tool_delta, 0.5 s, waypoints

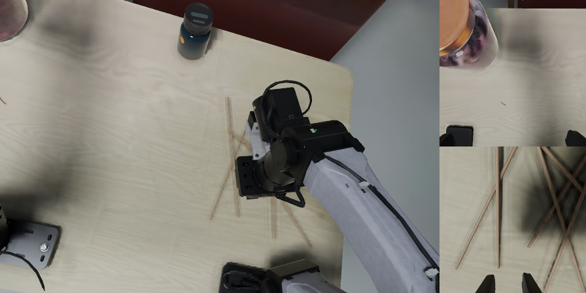R 204 628 151, 1 100 3, 99 -1 12, 24. L -237 395 335, 7 89 46, 99 1 -17, 92. Camera 702, 21 92 32, 98 -22 0

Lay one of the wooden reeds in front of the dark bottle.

R496484524501496501499
